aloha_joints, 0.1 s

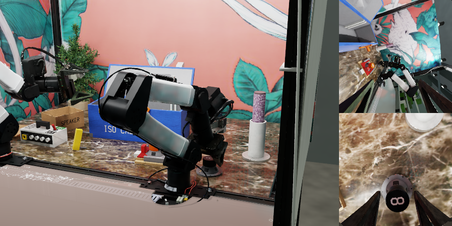R joints -21 35 21 -48 -2 -5, 154 -351 39, 41 -12 -90, -26 -96 0, 68. L joints -19 59 15 52 61 -81, 209 98 232, 24 -97 6, -28 -1 96, 91. Camera -973 -642 518, 90 34 -27, 35 -94 0
[-0.325, 1.023, 0.263, 0.899, 1.058, -1.405, 0.98, -0.374, 0.602, 0.372, -0.842, -0.038, -0.083, 0.73]

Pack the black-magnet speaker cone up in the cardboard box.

[-0.325, 1.023, 0.263, 0.899, 1.058, -1.405, 1.00, -0.374, 0.602, 0.372, -0.842, -0.038, -0.083, 0.30]
